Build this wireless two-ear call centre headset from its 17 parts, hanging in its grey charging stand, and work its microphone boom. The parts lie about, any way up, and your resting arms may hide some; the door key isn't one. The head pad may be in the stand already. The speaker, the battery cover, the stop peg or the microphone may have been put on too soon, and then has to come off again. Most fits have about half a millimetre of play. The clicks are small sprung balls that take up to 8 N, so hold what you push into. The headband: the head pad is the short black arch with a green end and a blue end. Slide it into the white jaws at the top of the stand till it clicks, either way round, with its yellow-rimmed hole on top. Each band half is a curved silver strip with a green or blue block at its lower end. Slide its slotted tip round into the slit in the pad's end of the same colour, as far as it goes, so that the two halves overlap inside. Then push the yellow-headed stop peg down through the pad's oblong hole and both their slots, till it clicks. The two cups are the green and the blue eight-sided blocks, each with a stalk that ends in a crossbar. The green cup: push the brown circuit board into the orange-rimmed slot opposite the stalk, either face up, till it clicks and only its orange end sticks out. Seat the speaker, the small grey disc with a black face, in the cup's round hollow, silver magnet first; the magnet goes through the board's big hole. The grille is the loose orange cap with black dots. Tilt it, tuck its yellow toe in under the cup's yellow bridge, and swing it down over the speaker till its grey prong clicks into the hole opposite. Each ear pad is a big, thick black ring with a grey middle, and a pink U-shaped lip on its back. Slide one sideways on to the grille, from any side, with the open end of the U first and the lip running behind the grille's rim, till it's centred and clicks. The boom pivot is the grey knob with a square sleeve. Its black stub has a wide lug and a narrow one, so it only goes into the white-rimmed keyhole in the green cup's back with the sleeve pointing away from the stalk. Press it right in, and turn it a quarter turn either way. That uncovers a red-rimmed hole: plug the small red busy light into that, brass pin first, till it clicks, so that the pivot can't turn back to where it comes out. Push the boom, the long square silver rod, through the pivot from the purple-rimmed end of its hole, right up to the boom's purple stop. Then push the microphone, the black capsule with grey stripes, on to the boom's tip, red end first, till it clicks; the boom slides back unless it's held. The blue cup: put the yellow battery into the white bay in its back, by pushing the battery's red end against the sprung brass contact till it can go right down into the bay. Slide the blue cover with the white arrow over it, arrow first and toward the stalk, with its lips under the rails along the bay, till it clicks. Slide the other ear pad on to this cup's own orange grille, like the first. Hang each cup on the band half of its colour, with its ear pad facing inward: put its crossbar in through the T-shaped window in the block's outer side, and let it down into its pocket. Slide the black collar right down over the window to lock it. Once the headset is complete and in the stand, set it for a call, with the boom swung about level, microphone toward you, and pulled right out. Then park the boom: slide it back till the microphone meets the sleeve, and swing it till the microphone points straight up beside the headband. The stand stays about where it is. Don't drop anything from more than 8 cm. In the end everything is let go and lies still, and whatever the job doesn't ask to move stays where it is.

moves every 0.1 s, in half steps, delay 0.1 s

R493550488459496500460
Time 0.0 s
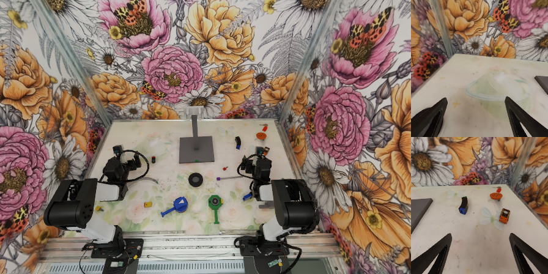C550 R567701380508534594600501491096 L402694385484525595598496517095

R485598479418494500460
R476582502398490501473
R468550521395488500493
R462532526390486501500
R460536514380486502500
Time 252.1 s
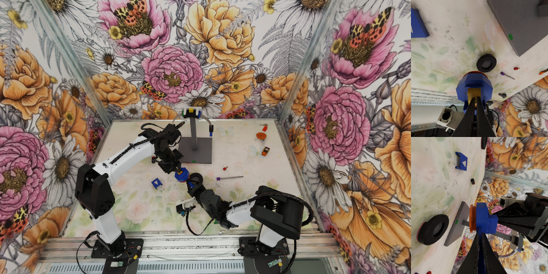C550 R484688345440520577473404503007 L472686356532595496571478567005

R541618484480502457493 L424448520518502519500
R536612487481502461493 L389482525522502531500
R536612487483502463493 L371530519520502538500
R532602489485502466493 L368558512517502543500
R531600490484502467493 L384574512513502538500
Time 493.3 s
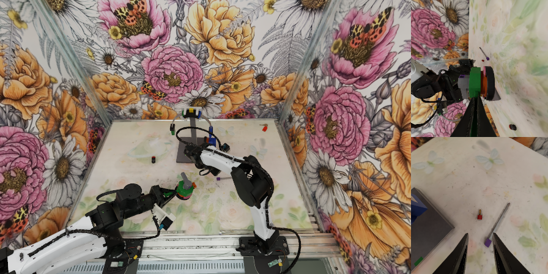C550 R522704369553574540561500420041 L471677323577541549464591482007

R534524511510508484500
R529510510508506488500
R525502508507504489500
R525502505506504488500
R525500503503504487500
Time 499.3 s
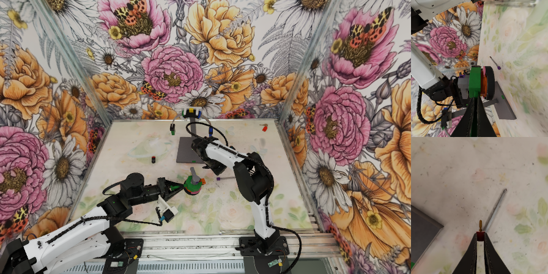C550 R520701363531595510550493414013 L479673328590528535475596488007

R442382406443516592490 L512460496510508490493
R436374408449514596490 L510462497510506490493
R435366411455512601490 L509464498508506491493
R435358416461512604490 L509464498508506491493
R437352422468512606490 L509466498508506491493
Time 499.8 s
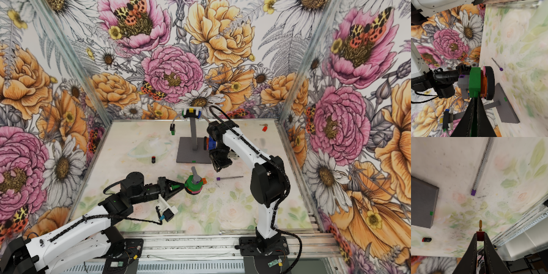C550 R513682352477595481542492410013 L479672327591526533476597490007

R438350427472514608490 L507468499508504494493
R445358429476514604490 L506474501506502495493
R453366430479514602490 L503486500
R459392443485514584490
R464414455491514569490
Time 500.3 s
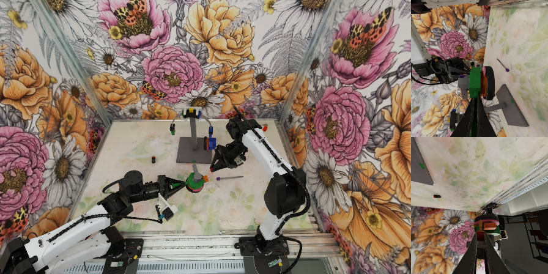C550 R509662342429566475533499405013 L480668328592521532479598494007

R459444459498506545490 L500504500
R456464458500500528490 L500504500
R466470471502498519490
R474470480503498516490 L500504500
R487468490503500516490 L500504500
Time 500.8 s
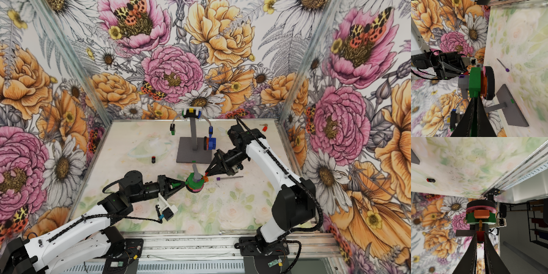C550 R504660336421556475531501405013 L480668328592521532479598494007

R491468489501500514490
R493468488501500514490
R493470488501500514490 L500504500
R496474488502498512490 L500504500
R497482493501498507490
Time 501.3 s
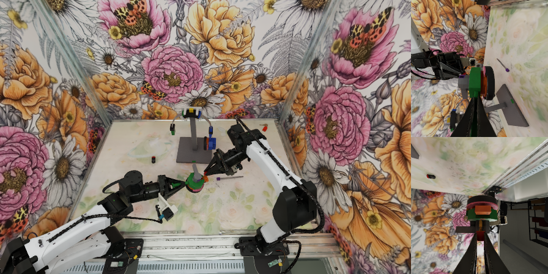C550 R503657336418552476530503405013 L480668328592521532479598494007

R497490497
R499496498
hold
hold
hold
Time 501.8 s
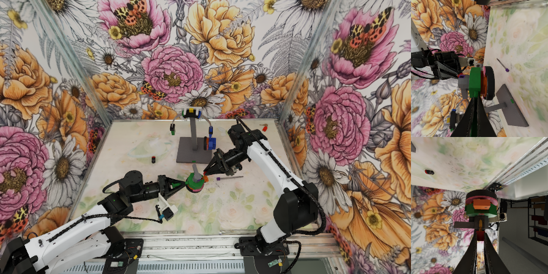C550 R503656335417550475530502405013 L480668328592522532479598494007

hold
hold
hold
hold
hold
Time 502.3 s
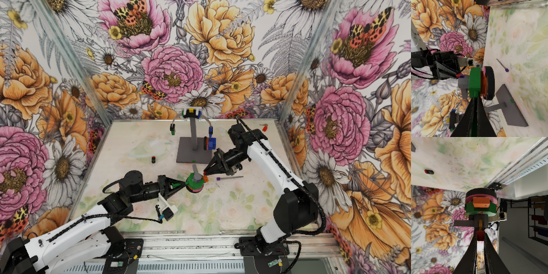C550 R503656335417550475530503405013 L480668328592522532479598494007

hold
R498504501501500502490
R496504501
R493506501500500503490
R493508501
R494512499495500504490
R495514497495500504490
R495514497493500503490
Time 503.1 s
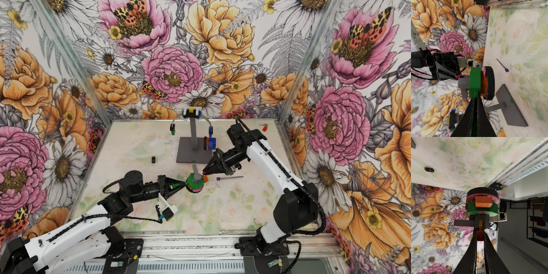C550 R502656335417550475531505405013 L480668328592522532479598493007

R496514498494502502490
R496512498494502502490
R499514498494502502490
R497510497494502502490
R499508498
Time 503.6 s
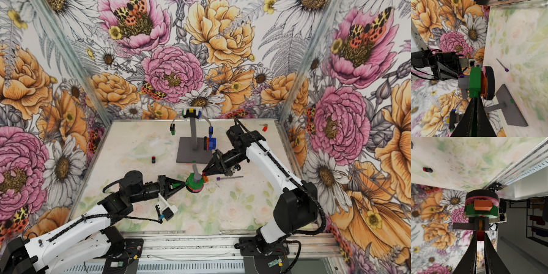C550 R502657335417549474532504405013 L480668328592522532479598493007

R499506498
R500506497
R500506497
R500506497
hold
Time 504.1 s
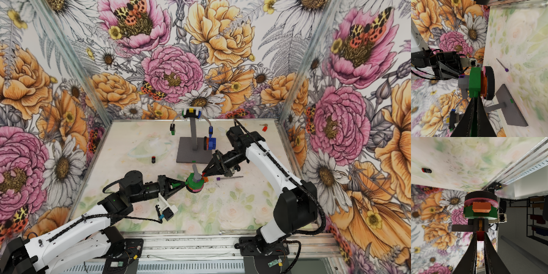C550 R502658335416548474531503405013 L480668328592522532479598493007

hold
hold
hold
R500500500
hold
R500502500502500499490
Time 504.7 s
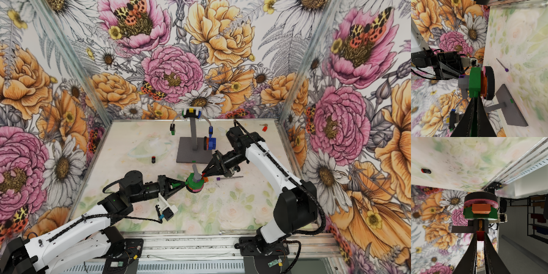C550 R502659335416548474531502405013 L480668328592522532479598493007

R500504500
R498504501
R498506501
R497508500
R497510500
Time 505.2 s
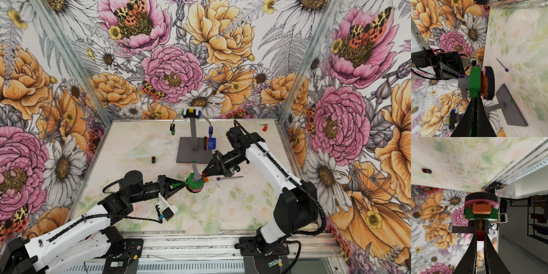C550 R502659335416548474531502405013 L480668328592522532479598493007

R496510498
R497510497500498497490
R497508497
R499508498
R499508498
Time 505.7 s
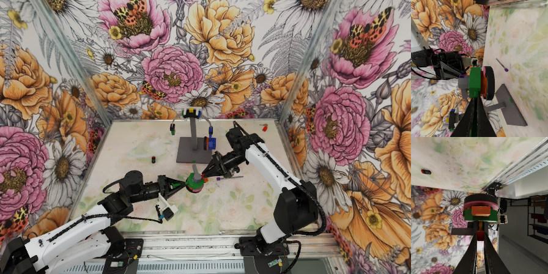C550 R501660335416548474531502405013 L480668328592522533479597493007

R499508498
R499506498
R499506498
R500506500
R500506500
R501506502
R501506502
R501504502
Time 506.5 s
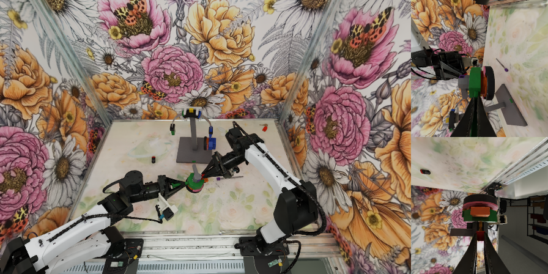C550 R501660334416548474531502405013 L480668328592522532479597493007

R501504502
R501504502
R501504502
R501504502
R500504500
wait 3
R501506502499502498490 L500490500503500497493
R501510502499502496490 L503482500506500495493
R501512502498502494490 L503474500508500491493
R501514502498502494490 L503468500510500490493
R503512503498504494490 L501468504510500490493
R503514503497504497490 L503468503510500490493
R501516502 L501466502510500490493
R501516502 L503468500510500490493
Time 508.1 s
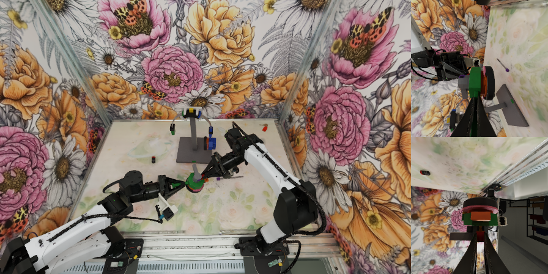C550 R501662334417549473532502405013 L481667327592521532480598494007

R503514503 L501468502510500490493
R503514503499504496490 L501466502510500490493
R503516503 L501464502510500490493
R503516503499504496490 L501462502511500488493
R503516503501504494490 L501460502511500488493
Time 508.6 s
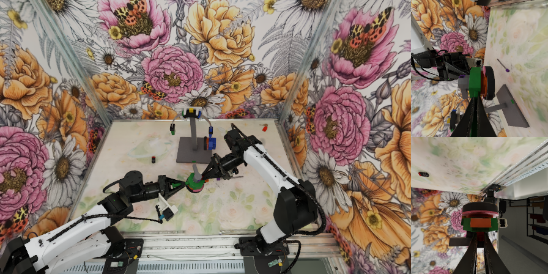C550 R500663334417549473531501405013 L481668327592522532479598494007

R503516503501504494490 L503456503513500487493
R503516503501504494490 L504452502514500486493
R504514502501502494490 L504450502514502486493
R504512502501502494490 L504450502516502485493
R504512502501502494490 L504448502516502485493
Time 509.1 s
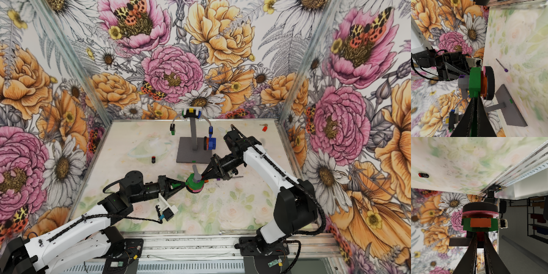C550 R500664334417549473531501405013 L480668327592523532478597493007

R504512502501502494490 L504448502516502485493
R504512502501502494490 L504448502516502485493
R504510502501502494490 L504450502516502485493
R504510502501502494490 L504450502516502485493
R504510502501502494490 L504450502516502485493
R497486497501500504490 L496512501497498503493
R491462492501498517490 L486572499478494520493
R491466492501498514514 L487566500479494519493
R492470493502498512514 L489560499483496517493
R493474495500498510512 L490554500484496515493
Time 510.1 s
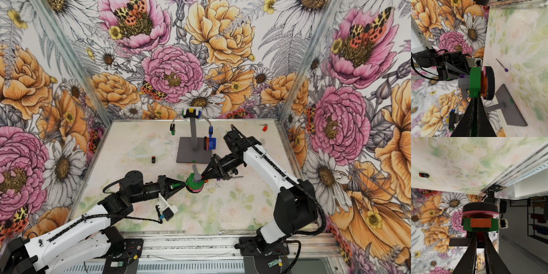C550 R500664334417548473531501405025 L480668328592522532479598494007

R496478495502498509500 L492552499486496514493
R525476493507492505500 L492546499487496513493
R554474487514484501500 L493542501489496512493
R563484505533470494500 L493538501489496512493
R560496526551458490500 L494542499487496513493
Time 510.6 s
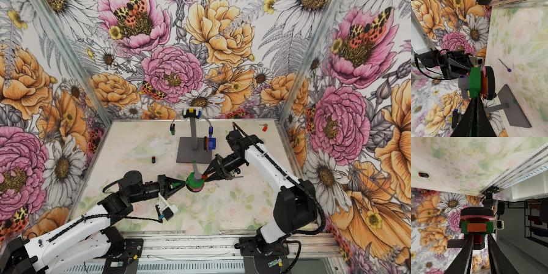C550 R506664335420553472536505407025 L481665328593517533482598497007

R538510528564442487500 L493554498483496517493
R527524524568432486500 L494556499483496517493
R520528522567424487500 L494560499479496519493
R516528523564420487500 L494564499479498519493
R512528524562414488509 L494566499478498520493
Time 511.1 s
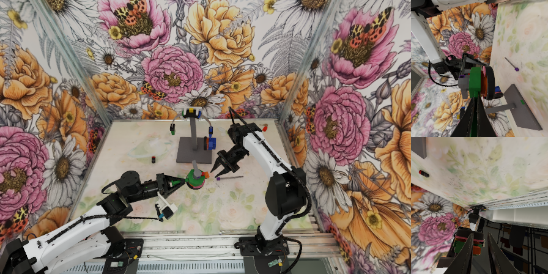C550 R513672341441575469570529435025 L481662328593513533486599501007

R512528524558412489509 L494568499478498520493
R513526526554410490505 L493568501478496520493
R511526527551408490500 L493568501476494522493
R510526528545404489500 L493570503476494522493
R508526529541402490500 L493570503476494522493
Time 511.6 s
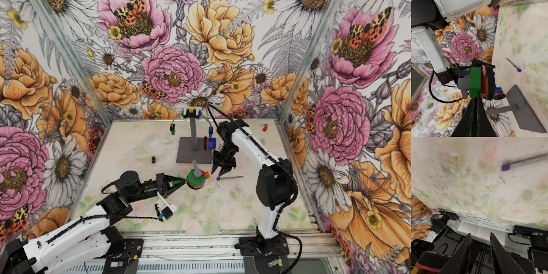C550 R516681347469590471595530492033 L481661327594511532487599503007

R508526532537400488500 L493572503476494522493
R510526531532400489500 L493572503476494522493
R508524532528400487500 L493572503476494522493
R505524535526398487500 L493570503476494522493
R502524537520398486500 L494570502476496522493
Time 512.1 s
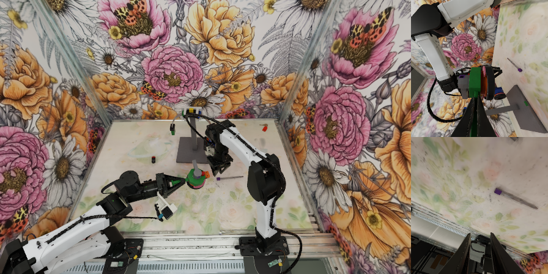C550 R519689354501598478580512558033 L481662328594513532486599501007

R500526541519398485500 L493564501478496520493
R498526542513398484500 L493554498483498517493
R498526542512398483500 L495540497486498511493
R496526539506402482500 L496528495491500508493
R493528536502406480500 L497522497494500505493
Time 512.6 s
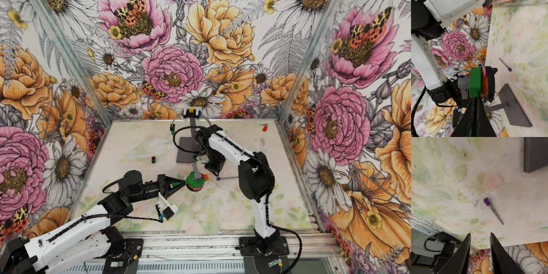C550 R520695360523597492537499593033 L480667328592521533480598495007

R491532528499422483500 L499516496495500504493
R488536520497436484500 L499510496
R492538506494460489500 L500504497
R496538498492476493500
R496528495492488499500
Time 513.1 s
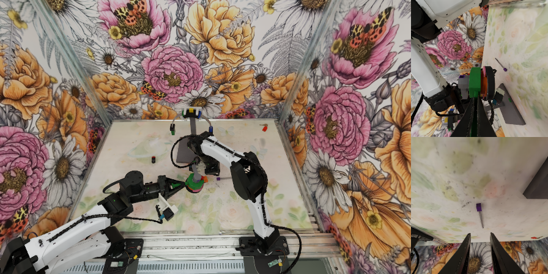C550 R519701364537593503501496600033 L480669328591523533478597492007

R495516497493494503500
R489506499494496505500
R489504496494498505500
R491504495494498505500
R491504495494498505500
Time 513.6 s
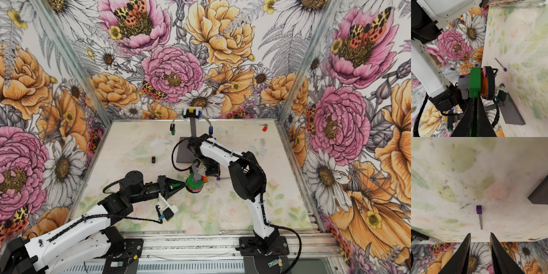C550 R519703364538592503498497600033 L480669328591523533478597492007

R491502495494500505500
R491502495495500507500
R492500496
R494496499
R497496503
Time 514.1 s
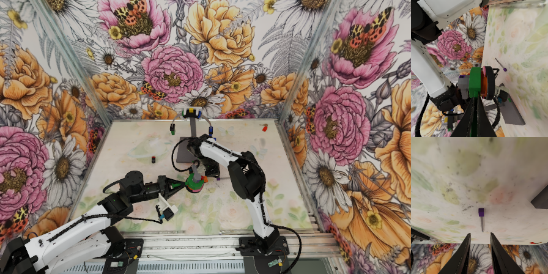C550 R518704363536593500498500600033 L480669328591523533478597492007

R498494504
R500496503
hold
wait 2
R500518510504494502493
R498536520508490504493
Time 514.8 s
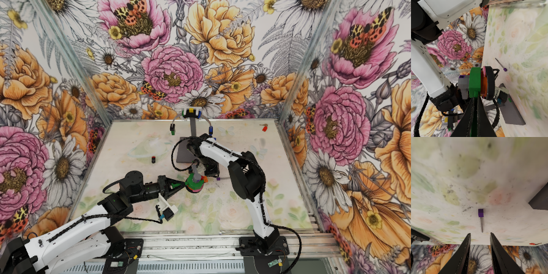C550 R518704364535594501497500600031 L480669328591523533478597492007

R498538520508490504500
R506540511506490501500
R512538508504492499500
R517540502503494497500
R514528504
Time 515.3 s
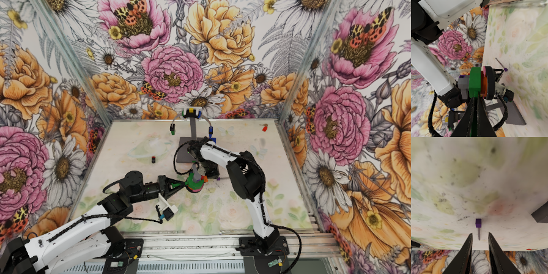C550 R518712364534594503491499600027 L480669328591523533478597493007

R513522507
R513518507504500499500
R515520503
R514518501502502496500
R514518499
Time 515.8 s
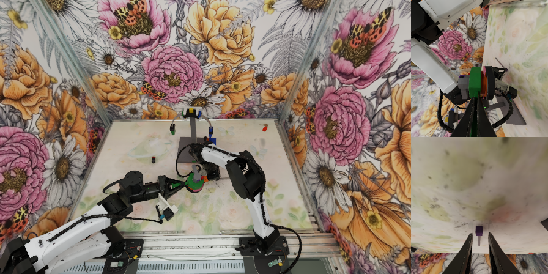C550 R519715364533594504491499600027 L480669328591523533478597493007

R516520497501502494500
R519522495498502494500
R517518496498502494500
R516516497
R516516497
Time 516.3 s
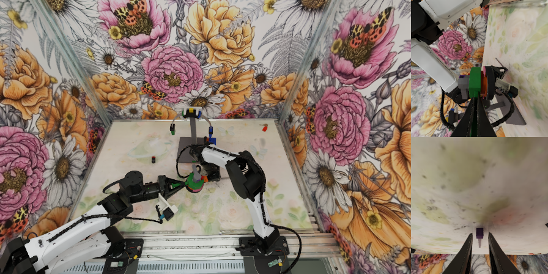C550 R519716364533594504491499600027 L480669328591523533478597493007

R515516496
R513514497
R512512498
R507506499
R504502502
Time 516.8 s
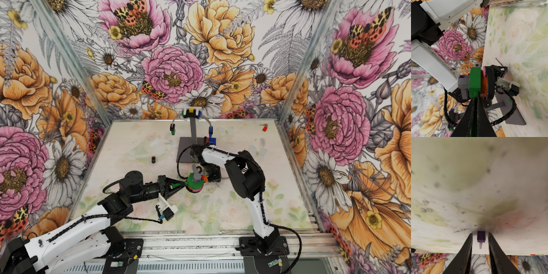C550 R521718364535593503492500600027 L480669328591523533478597493007

hold
hold
hold
hold
R500498500501500502473
R500498500501500502473
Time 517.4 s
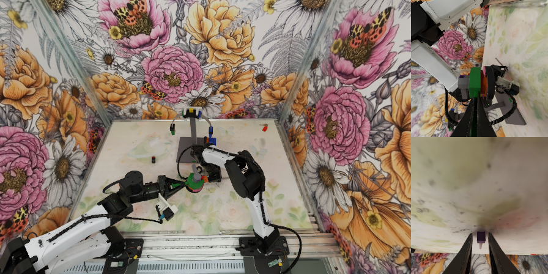C550 R521718364536593503492500600011 L480669328591523533478597493007

R499498498500500500490
R499498498500500500490
R499498498500500500490
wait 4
R488478502499496506490 L496462514508506478493
R478456505499492514490 L491422528513510456493
R478430492505484537490 L480426552515506452493
R480406478512476560490 L474442563513502459493
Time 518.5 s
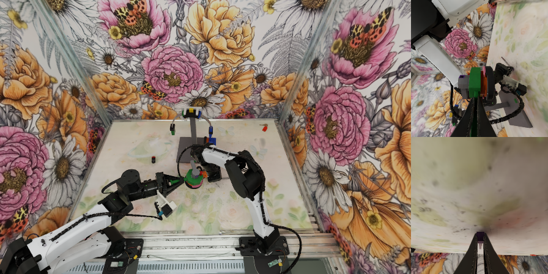C550 R520714363529596503489500599011 L478662335594507535494600496007

R501392448520468579490 L474468554509502472493
R511396427523462589490 L475486551505496483493
R505408417526454592490 L482498535501496492493
R490414418529450593490 L496504511
R472412425536444592490 L502504499
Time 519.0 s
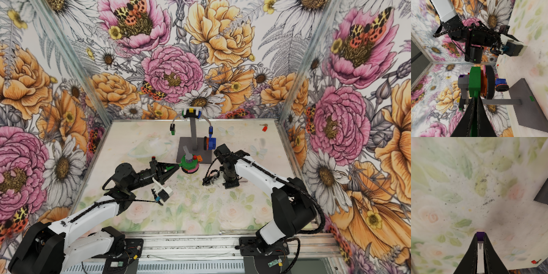C550 R530699346484597516479481596011 L474660343592497538504600499007

R464406424540442591490 L500508500
R455398428548440587490 L498512501
R452392428551440585490 L500514503494500502493
R447388435557440580490 L498516504493500503493
R445384439562444576490 L498516504493500503493
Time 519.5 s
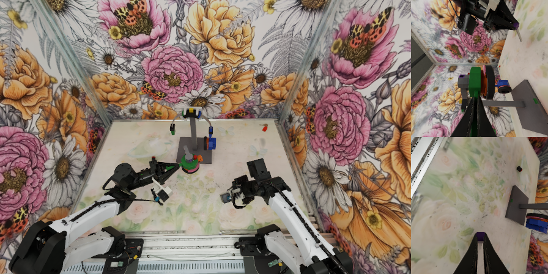C550 R529684331435571528473445579011 L474659343593496537505600500007

R442378447567448570490 L500514503494500502493
R439370454571452566490 L501512502494500502493
R436360456580454561490 L500510500
R432358454587456556490 L500504500
R424360438588450555490
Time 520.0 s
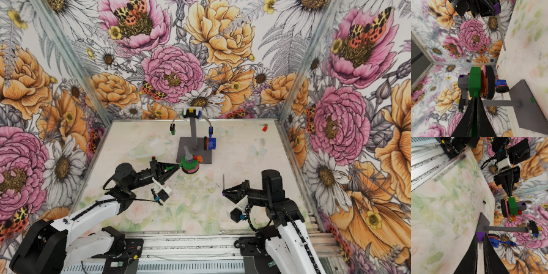C550 R519665322409530529483410541011 L474661343593497537504600497007

R421362425585448554490
R427384433569452547490
R439404444556460540490
R456434487533478525490
R468464521516492513490 L500496500
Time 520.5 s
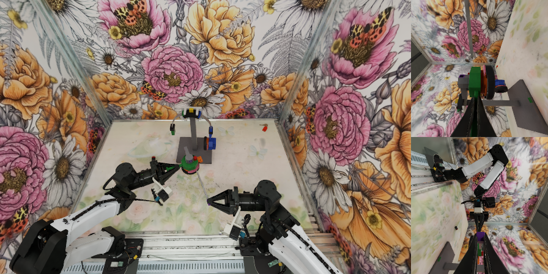C550 R504652309400503500497400506011 L474661343593498537503600497007

R485474525509500508490 L500496500
R494468512510502510490
R502458499516500513490
R502458496516500513490 L500496500
R502460496513500513490
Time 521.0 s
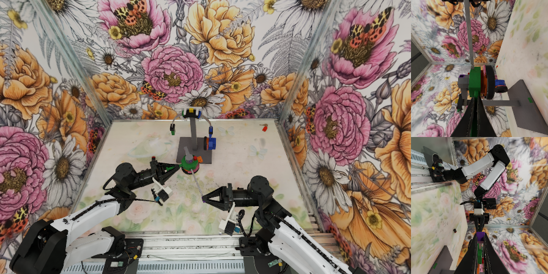C550 R502654313400505500495400507011 L474661343593498537503600497007

R502462496512500511490
R502466499510500510490
R502476499508500507490
R502482499505500503490
R502488499
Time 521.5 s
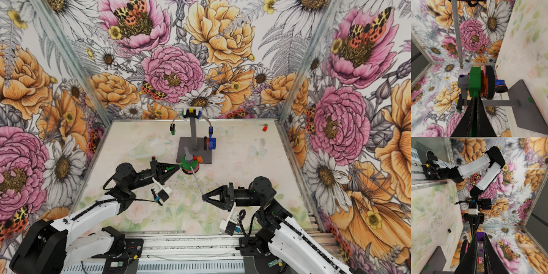C550 R502650312400500500500400502011 L474661343593498537503600497007

R500494500
hold
hold
hold
hold
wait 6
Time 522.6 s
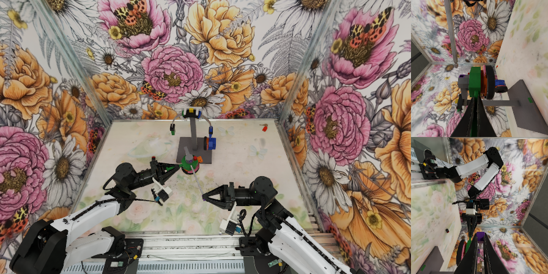C550 R502649312400500500500400502011 L474661343593498537503600497007

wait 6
R500500503498502501490 L503498500
R499500506 L503498500500498500493
R501500507498506501490 L504498499
R500500510498506501490 L507498499
R500498510497508503490 L507500499
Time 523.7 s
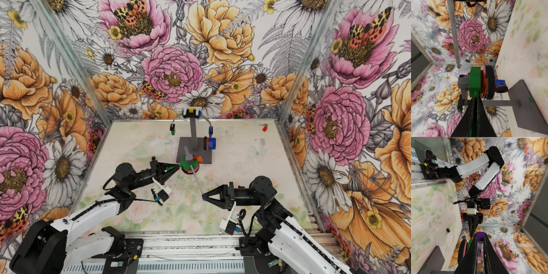C550 R502649313400500501500400502011 L474661343593498537504600497007

R500498510497508503490 L507500499
R500498510497508503490 L508500501
R500498510497508503490 L507500502
R502498509497506503490 L508500501
R501498507497506503490 L507500499
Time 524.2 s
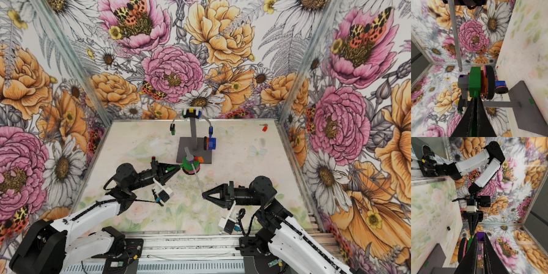C550 R502649314400500504500400503011 L475661343593498537504600497007

R501498504 L507500499
R501498504 L504500502
R501498504 L503500503
hold
hold
